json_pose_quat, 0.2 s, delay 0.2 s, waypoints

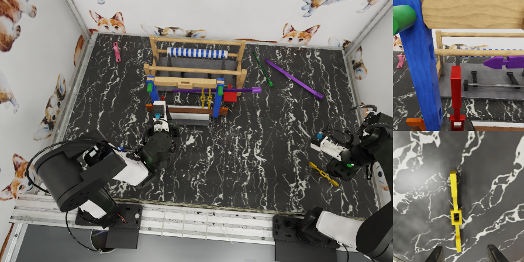R 193 -393 66, 2 -2 -100, 76 -65 3, 38. L 329 163 128, 99 8 -10, 8 -100 0, 12. Camera -33 35 801, 40 3 -92, 8 -100 1
{"right": {"position": [0.193, -0.393, 0.066], "rotation": [0.013, 0.908, 0.419, 0.003], "gripper": 0.038}, "left": {"position": [0.329, 0.163, 0.128], "rotation": [0.026, -0.741, -0.030, -0.670], "gripper": 0.012}}

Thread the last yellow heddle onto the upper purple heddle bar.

{"right": {"position": [0.195, -0.393, 0.057], "rotation": [0.002, 0.908, 0.420, 0.000], "gripper": 0.039}, "left": {"position": [0.334, 0.161, 0.129], "rotation": [0.026, -0.742, -0.027, -0.670], "gripper": 0.000}}
